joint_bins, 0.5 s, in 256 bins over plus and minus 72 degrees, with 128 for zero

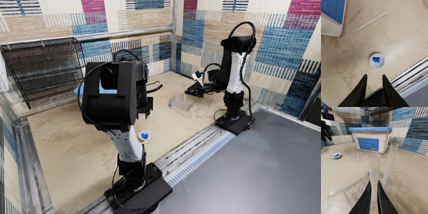R joints -22 95 10 54 -74 -31, 270 -240 86, 58 80 -15, 81 -58 0, 13. L joints -43 69 53 -58 -2 -3, 183 141 130, 20 -17 -97, -64 -77 0, 33. Camera -327 460 564, 65 -54 -54, -64 -77 0

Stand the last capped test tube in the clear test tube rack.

128 129 128 128 129 128 77 128 128 128 128 128 128 93
